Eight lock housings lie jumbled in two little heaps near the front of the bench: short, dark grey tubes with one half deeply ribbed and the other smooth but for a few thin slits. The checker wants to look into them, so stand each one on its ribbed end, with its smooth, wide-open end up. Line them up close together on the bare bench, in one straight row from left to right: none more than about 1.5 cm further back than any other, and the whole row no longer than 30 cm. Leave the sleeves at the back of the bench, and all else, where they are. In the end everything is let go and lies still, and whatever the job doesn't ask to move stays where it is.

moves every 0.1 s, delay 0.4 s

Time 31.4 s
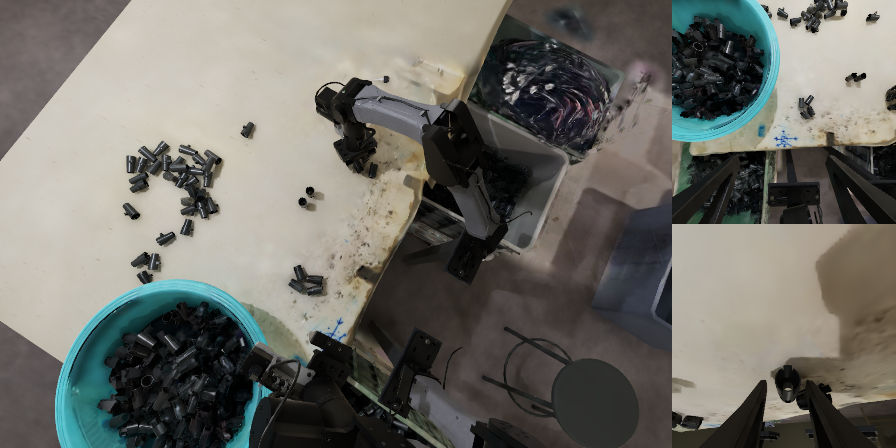C580 R519711330509597478588502548042 L489638216461589524550499586092

hold
R500499500500500500469
R500499500500500500469
R500499499500500500483
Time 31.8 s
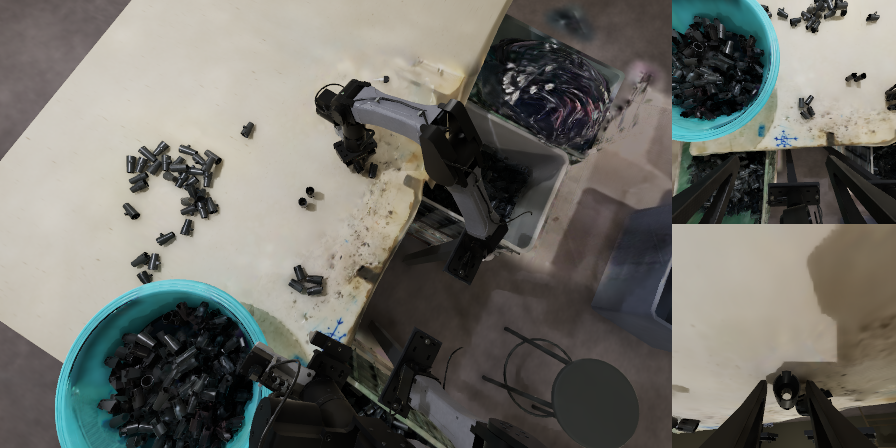C580 R519712330510597478587502548042 L489638216461589524550499586092

R500498500500500500489
R500498499500500499489
R501497499500500499489
R498491504502499501490
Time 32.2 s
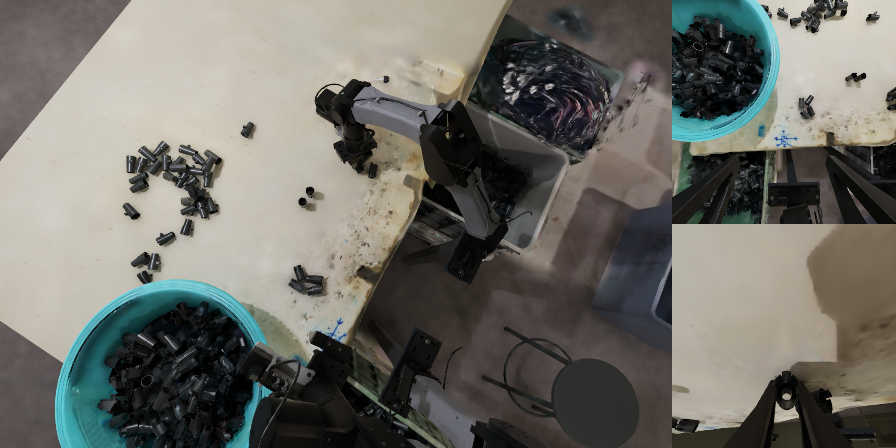C580 R519712330510597479587502548022 L489638216461589524550499586092

R495485508504497502490
R482478515515486510490
R468472521525476518490
R454463516533463529490
R441455513539455539490
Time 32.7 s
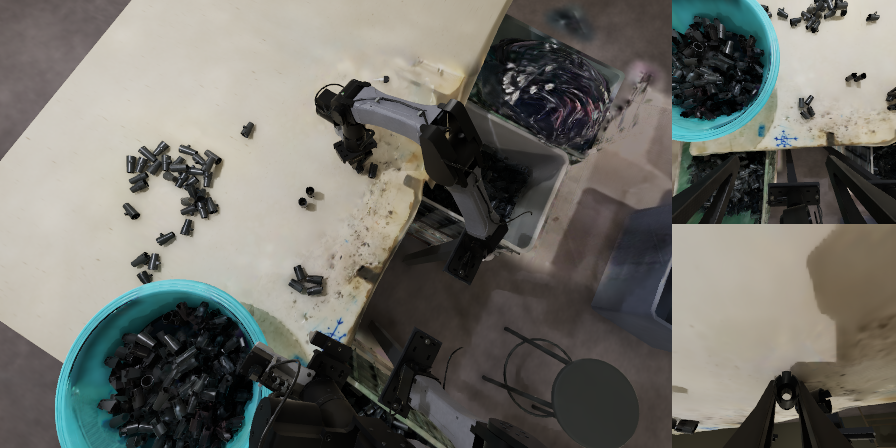C580 R519712331510597479587501549022 L489638216461589524550499586092

R439451505537451546490
R437450501533449550490
R441451495527447553490
R442450487522445556490
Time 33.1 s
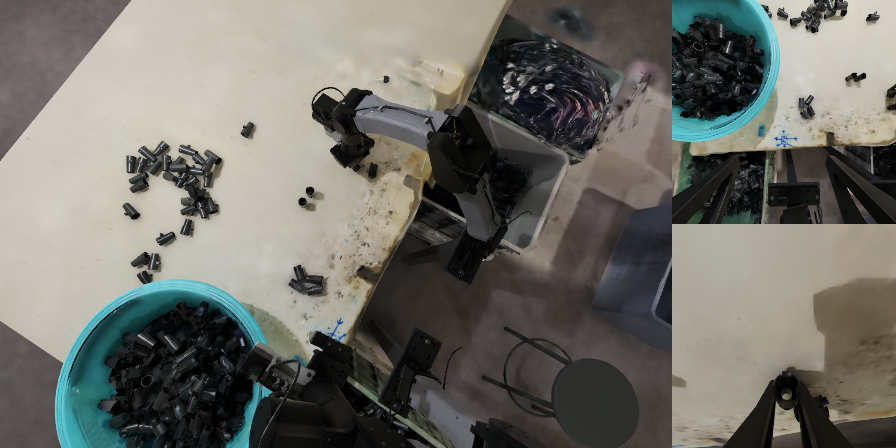C580 R515710331502600496572501569022 L489638216461589524550499586092

R449451480515444558490
R455449477511444560490
R463451479504447559490
R470455476498448557490
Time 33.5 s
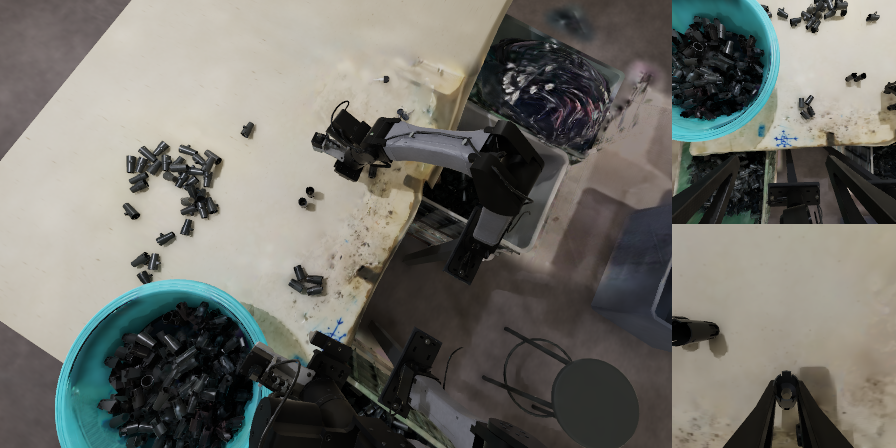C580 R507706325464593510530502595022 L489638216461589524550499586092

R474466479492453550490
R479480480488457543490
R475481491490467536490
R473482499493475531490
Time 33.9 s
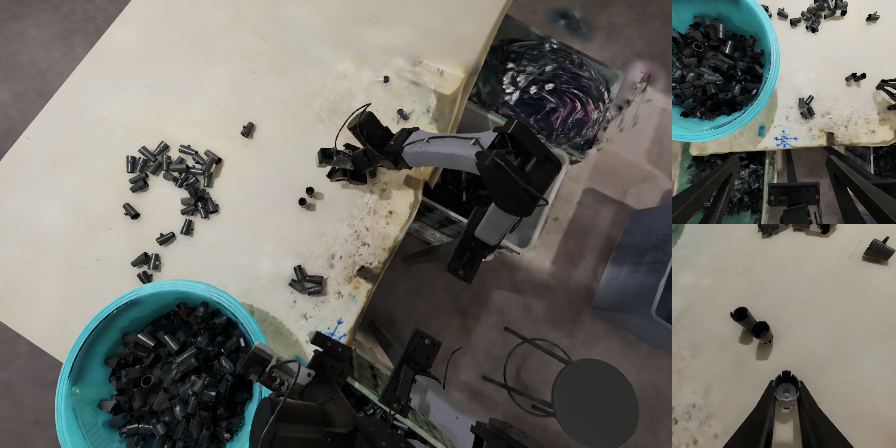C580 R500703318428568484482504598022 L489638216461589524550499586092

R480489502497486521490
R487499504499494513490
R494499502499497509490
R496497503499498508490
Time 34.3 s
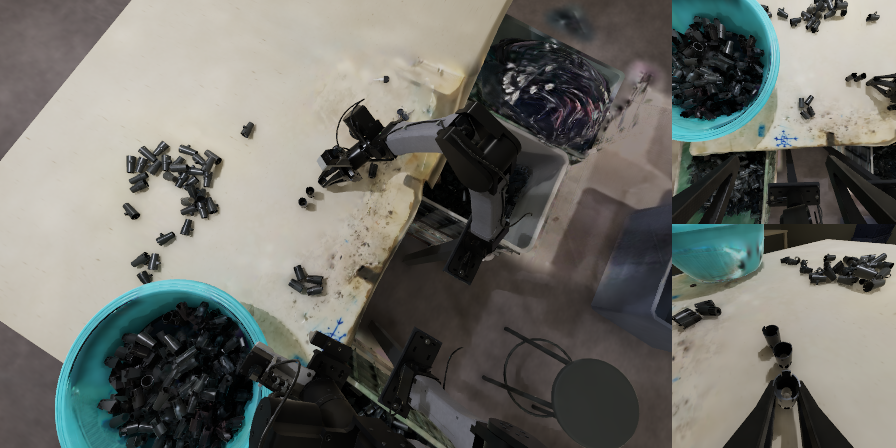C580 R493706315423540451448505585022 L489638216461589524550499586092

R497496503499498506490
R498496502498499505490
R498496503498499504490
R498496503498499504490
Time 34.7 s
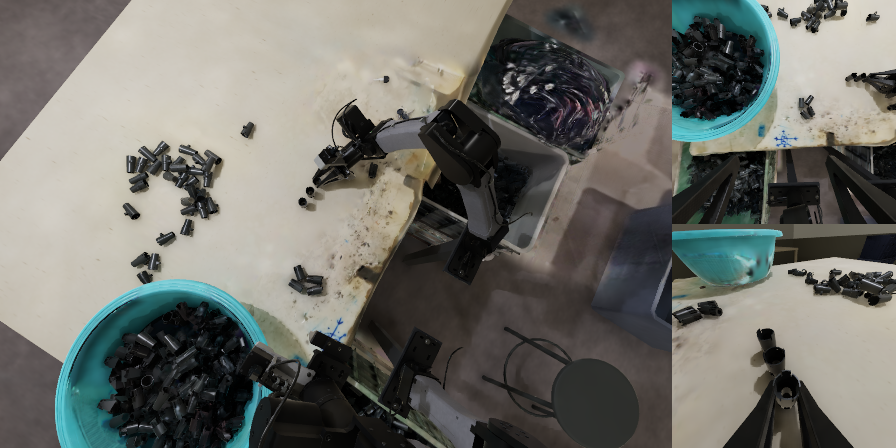C580 R490708316423533445442501582022 L489638216461589524550499586092

R499496503499499504490
R499496502498499504490
R498496502499499504490
R498496502499499503490
